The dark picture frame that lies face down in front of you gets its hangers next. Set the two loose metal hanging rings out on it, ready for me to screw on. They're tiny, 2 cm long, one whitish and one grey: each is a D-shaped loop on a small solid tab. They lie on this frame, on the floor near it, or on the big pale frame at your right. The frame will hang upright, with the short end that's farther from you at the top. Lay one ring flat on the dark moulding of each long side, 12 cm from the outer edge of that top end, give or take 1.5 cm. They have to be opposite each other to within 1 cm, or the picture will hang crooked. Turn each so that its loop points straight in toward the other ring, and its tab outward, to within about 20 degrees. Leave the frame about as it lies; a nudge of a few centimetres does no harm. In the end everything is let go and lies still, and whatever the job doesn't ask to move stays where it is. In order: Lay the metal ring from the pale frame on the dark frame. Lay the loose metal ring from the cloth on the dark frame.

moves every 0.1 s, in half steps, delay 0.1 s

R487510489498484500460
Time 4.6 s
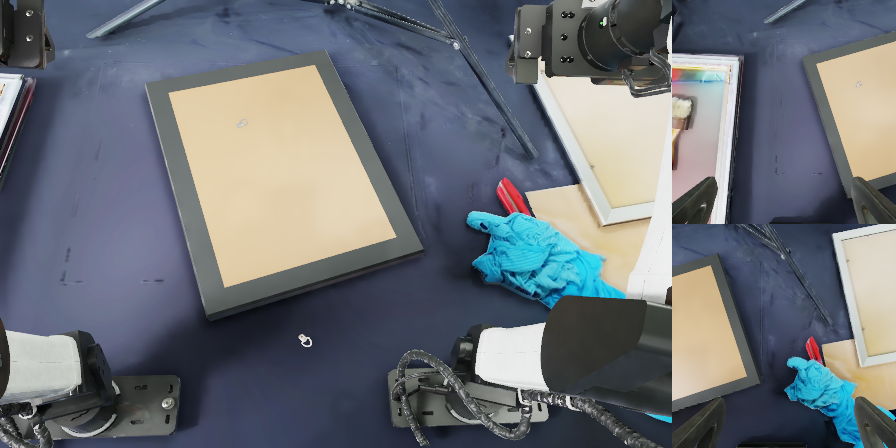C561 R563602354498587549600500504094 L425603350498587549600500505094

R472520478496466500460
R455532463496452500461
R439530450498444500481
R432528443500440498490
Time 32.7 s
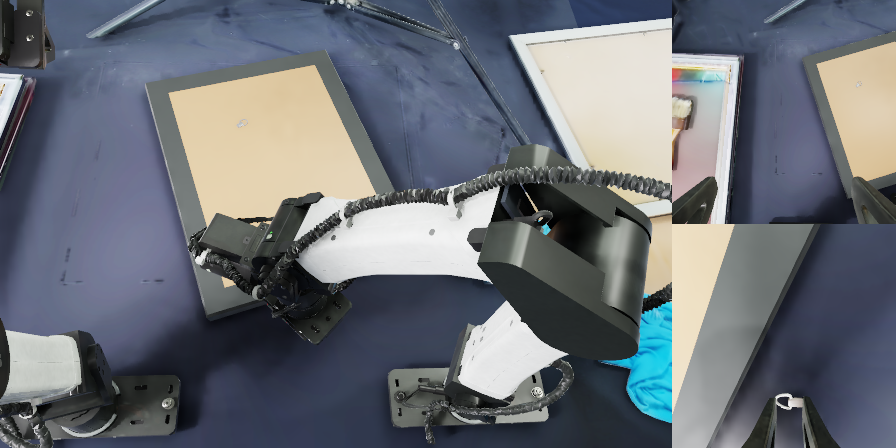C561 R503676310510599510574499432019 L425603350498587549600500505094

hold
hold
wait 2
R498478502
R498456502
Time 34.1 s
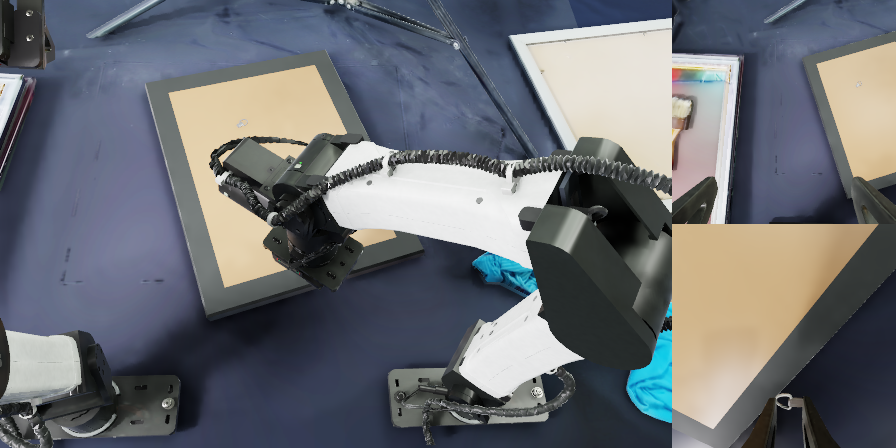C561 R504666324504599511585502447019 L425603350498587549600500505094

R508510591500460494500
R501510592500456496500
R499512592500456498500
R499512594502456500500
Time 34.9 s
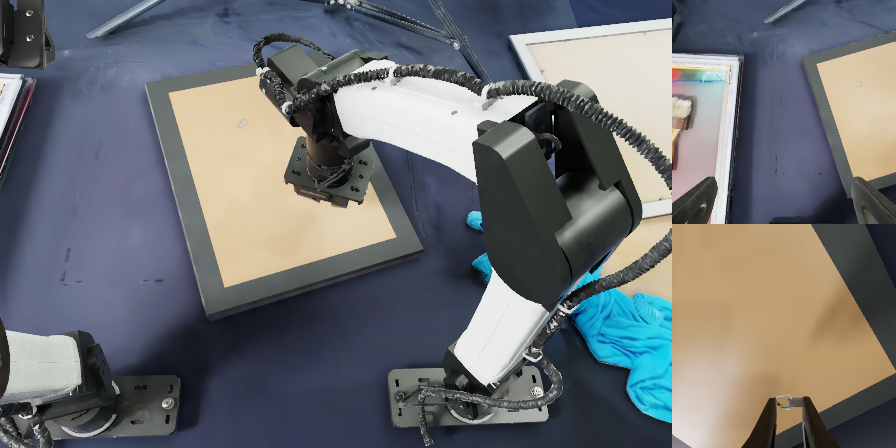C561 R509665350504599511597499474019 L425603350498587549600500505094

R495520600504460502500
R495520602504458502500
R497522602504458502500
R499522596502460502500
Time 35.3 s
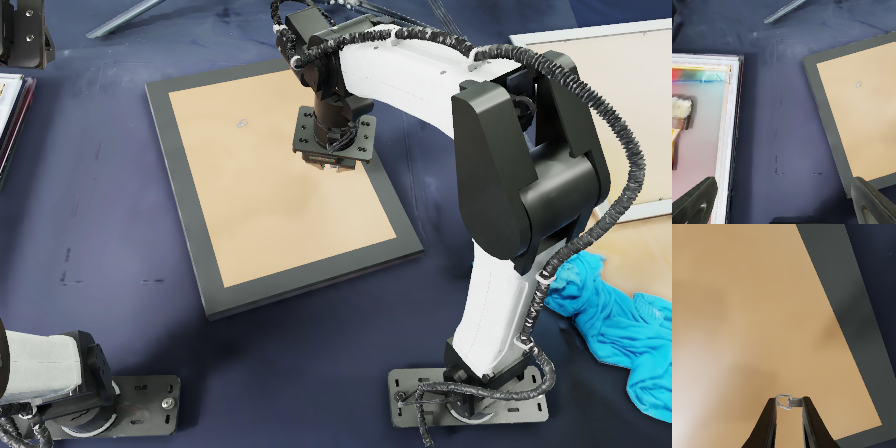C561 R510665364501599512599500489019 L425603350498587549600500505094

R501526594502460500500
R503530592500460500500
R506532587498460498500
R508536585496460498500
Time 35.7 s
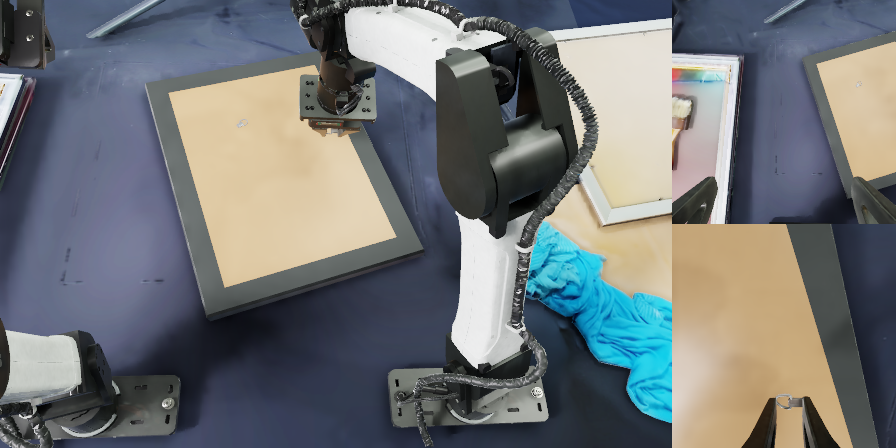C561 R510665380498599515600502504019 L425603350498587549600500505094

R509536577496462498500
R507538567494466498500
R506538553494470498500
R505540542494472498500
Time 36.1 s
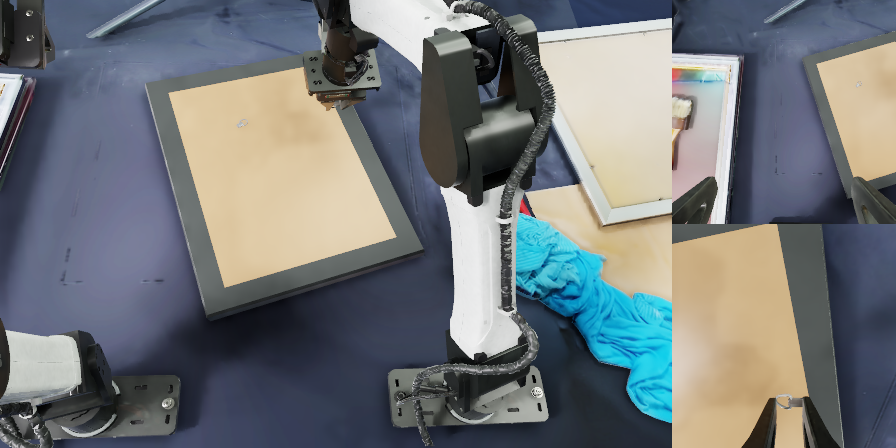C561 R511666392496599515598501519019 L425603350498587549600500505094

R506540534494474500500
R504540528494478500500
R504540526496482500500
R502540524496484500500
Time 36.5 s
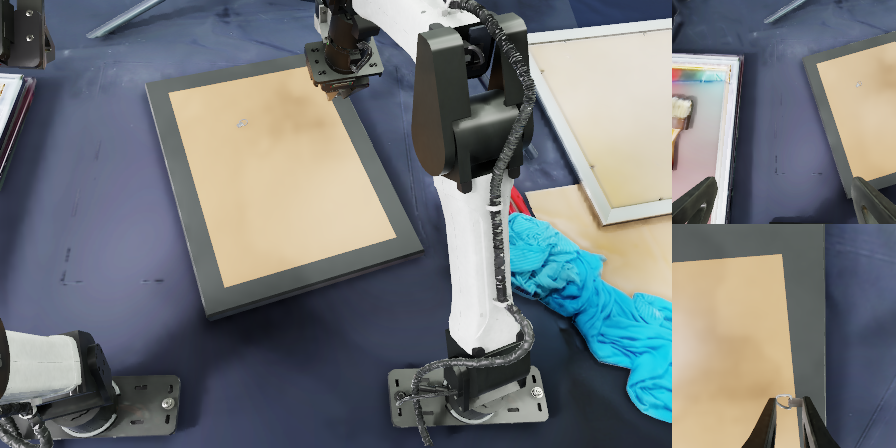C561 R512666397495599514596501528019 L425603350498587549600500505094

R502542524496484500500
R504542526496484500500
R504542524496486500500
R505540518496488500500
